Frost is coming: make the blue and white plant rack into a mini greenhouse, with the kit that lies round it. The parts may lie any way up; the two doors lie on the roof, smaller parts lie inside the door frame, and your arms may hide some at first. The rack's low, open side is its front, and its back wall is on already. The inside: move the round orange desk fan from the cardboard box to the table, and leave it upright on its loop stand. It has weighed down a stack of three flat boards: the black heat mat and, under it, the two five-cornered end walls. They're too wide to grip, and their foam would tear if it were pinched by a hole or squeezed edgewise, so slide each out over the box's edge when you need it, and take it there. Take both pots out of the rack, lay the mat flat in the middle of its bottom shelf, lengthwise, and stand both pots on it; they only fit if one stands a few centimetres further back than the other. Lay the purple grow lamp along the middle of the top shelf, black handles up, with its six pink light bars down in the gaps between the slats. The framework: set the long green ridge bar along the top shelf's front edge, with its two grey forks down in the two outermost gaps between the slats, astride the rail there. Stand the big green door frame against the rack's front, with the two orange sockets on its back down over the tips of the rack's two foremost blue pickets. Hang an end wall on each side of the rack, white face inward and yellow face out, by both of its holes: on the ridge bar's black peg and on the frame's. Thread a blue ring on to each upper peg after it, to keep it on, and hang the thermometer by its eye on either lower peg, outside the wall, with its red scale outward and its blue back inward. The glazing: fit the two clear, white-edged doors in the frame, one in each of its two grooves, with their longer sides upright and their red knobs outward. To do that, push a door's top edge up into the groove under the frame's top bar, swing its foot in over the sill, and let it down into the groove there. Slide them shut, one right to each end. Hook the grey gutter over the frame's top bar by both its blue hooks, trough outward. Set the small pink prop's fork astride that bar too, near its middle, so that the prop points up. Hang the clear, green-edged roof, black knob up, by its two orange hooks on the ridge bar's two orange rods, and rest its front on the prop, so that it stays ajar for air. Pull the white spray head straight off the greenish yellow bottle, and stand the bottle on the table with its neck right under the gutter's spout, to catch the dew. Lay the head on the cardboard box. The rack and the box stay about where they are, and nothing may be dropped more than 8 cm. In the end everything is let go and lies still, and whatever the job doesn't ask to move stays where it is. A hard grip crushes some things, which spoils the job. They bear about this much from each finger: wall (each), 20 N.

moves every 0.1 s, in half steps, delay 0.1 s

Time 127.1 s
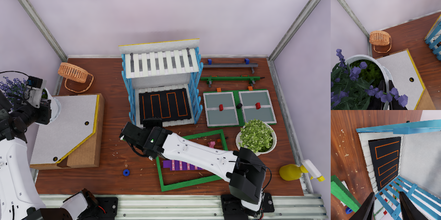C565 R491683322500573568496432573043 L397653330499565576596522482009

R577466471462494519500
R579468467463496522500
R576464468466498523500
R576458468468500529500
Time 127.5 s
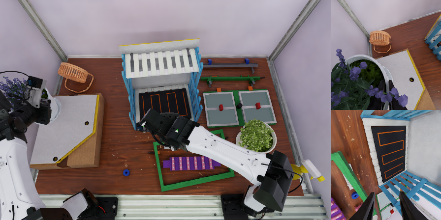C565 R505678321495583555503445583043 L397653330499565576596522482009

R577460467472500531500
R575464466473500531500
R575466461475500532500
R571466459477500533500
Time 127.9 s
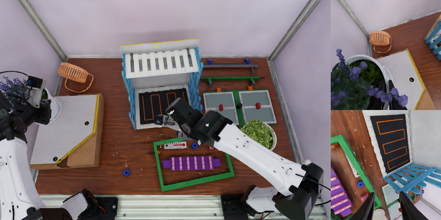C565 R517674319488587547513454588043 L397653330499565576596522482009

R570470458479500534500
R570474454481500535500
R567478450482500536500
R563480449485500535500
